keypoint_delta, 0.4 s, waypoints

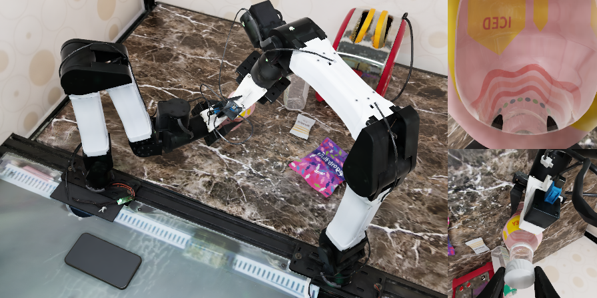R 60 685 701, -22 89 40, -74 -42 52, 30. L 20 822 763, 81 14 56, 44 47 -76, 49. Camera 929, 0 79 62, 100 0 0

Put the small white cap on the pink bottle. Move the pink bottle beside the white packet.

R496516508496498504502502499 L500500500481482531518521469
